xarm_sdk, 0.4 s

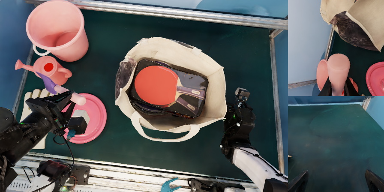R 368 -334 58, 85 -16 -49, -16 -99 3, 97. L 247 210 324, 80 -38 -47, -57 -23 -79, 19. Camera 150 7 803, 25 2 -97, 11 -99 1
right.set_servo_cartesian([368.3, -334.3, 57.6, 176.4, -60.3, -6.2])
right.set_gripper_position(846)
left.set_servo_cartesian([247.5, 210.1, 323.6, -120.6, -23.8, -102.2])
left.set_gripper_position(170)

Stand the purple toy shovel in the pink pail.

right.set_servo_cartesian([368.4, -334.4, 57.9, 176.4, -60.3, -6.3])
left.set_servo_cartesian([311.1, 235.9, 379.5, -110.5, -36.4, -98.7])
left.set_gripper_position(0)
